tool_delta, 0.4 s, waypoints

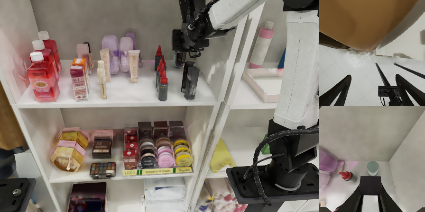R 99 305 760, -9 53 84, 99 0 10, 27. L -530 114 475, -4 89 45, 99 -3 14, 94. Camera 420, 3 61 79, 100 -5 0

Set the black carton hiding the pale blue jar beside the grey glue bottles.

R498504497499498501495 L500500500
